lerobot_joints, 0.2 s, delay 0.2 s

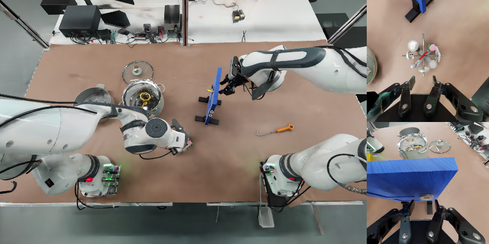R joints 37 -2 -5 -142 59 152 -95, 432 -195 198, 9 55 -83, 98 -20 -2, 58. L joints -49 -2 -28 -151 1 152 -24, 107 100 127, 3 -5 -100, -82 -58 1, 53. Camera -51 22 935, 35 1 -94, 0 -100 -1
{"right_j1.pos": 36.9, "right_j2.pos": -2.1, "right_j3.pos": -4.8, "right_j4.pos": -142.2, "right_j5.pos": 58.6, "right_j6.pos": 152.2, "right_j7.pos": -94.8, "right_grip.pos": 68, "left_j1.pos": -49.0, "left_j2.pos": -2.2, "left_j3.pos": -28.0, "left_j4.pos": -151.0, "left_j5.pos": 1.0, "left_j6.pos": 152.4, "left_j7.pos": -23.5, "left_grip.pos": 62}

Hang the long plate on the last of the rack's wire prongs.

{"right_j1.pos": 37.6, "right_j2.pos": 0.6, "right_j3.pos": -4.1, "right_j4.pos": -140.4, "right_j5.pos": 59.8, "right_j6.pos": 154.3, "right_j7.pos": -95.2, "right_grip.pos": 68, "left_j1.pos": -51.7, "left_j2.pos": -19.8, "left_j3.pos": -24.1, "left_j4.pos": -157.1, "left_j5.pos": -8.7, "left_j6.pos": 144.5, "left_j7.pos": -16.7, "left_grip.pos": 56}
